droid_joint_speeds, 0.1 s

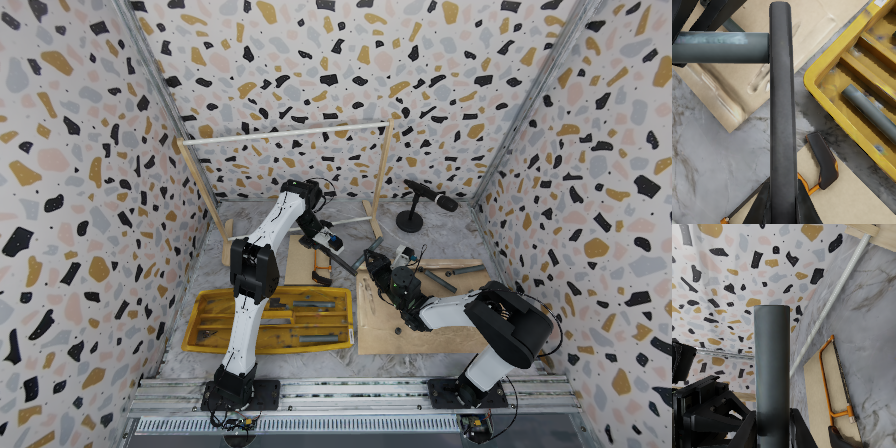R joints 41 96 30 58 15 78, 357 -51 163, 89 43 -13, 0 -29 -96, 19. L joints -21 133 130 -91 31 117, 371 73 158, -24 -47 -85, -72 68 -17, 14. Camera -125 66 894, 64 -2 -77, -1 -100 1

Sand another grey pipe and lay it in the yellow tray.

[0.00, -0.03, -0.02, -0.01, 0.00, 0.00, 1.00, 0.11, -0.01, -0.02, 0.00, 0.01, 0.01, 1.00]
